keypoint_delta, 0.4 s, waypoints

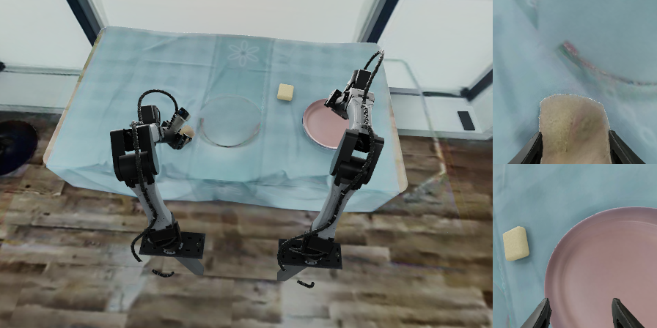R 352 870 700, -7 82 57, 84 36 -40, 57. L -228 972 627, 44 74 50, 74 2 -67, 62. Camera 986, 2 89 46, 100 -2 0

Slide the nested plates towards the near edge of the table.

R588496435467498480440516470 L500507502494505499500506492
